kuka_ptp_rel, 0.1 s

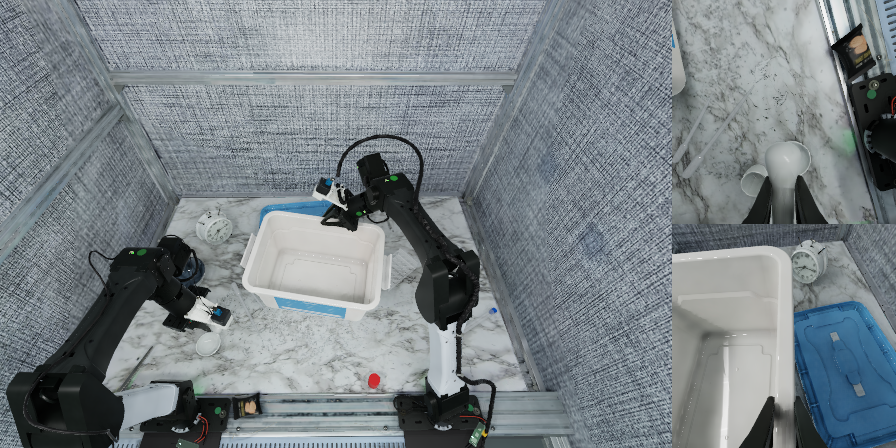R joints 19 116 116 -58 -45 -48, 415 -30 244, 12 78 -61, 99 -16 -1, 14. L joints -1 72 62 -86 18 108, 164 247 156, -9 -31 -95, -94 33 -2, 18. Camera -131 -53 877, 64 -1 -77, -1 -100 0

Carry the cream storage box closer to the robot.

R: PTP_REL {A1 -0.04, A2 -0.09, A3 -2.03, A4 2.18, A5 -0.16, A6 -0.15}
R: GRIP(0.0)
L: GRIP(0.0)
